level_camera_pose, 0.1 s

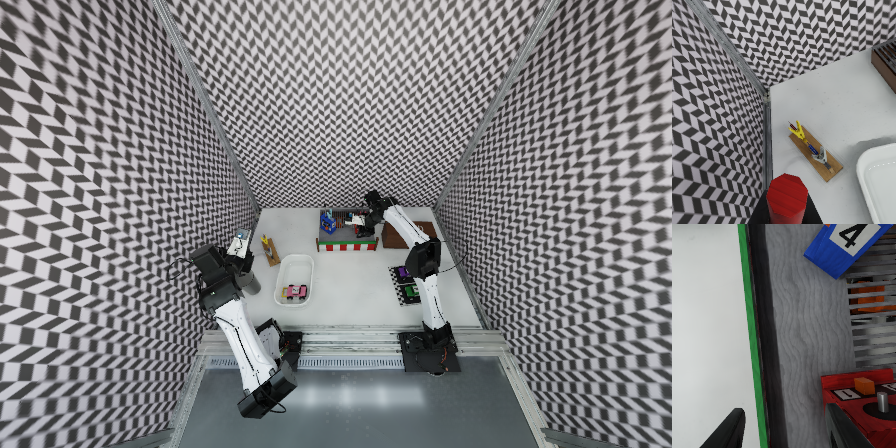R 105 748 562, -45 88 11, 7 -8 99, 48. L -331 568 362, -8 44 90, 92 38 -10, 14. Camera 896, -1 77 63, 100 1 0
R526687390455588511507492599048 L417642340492544590592538490014

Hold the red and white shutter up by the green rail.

R525689386454589501501500600047 L417642340492544590592538490000
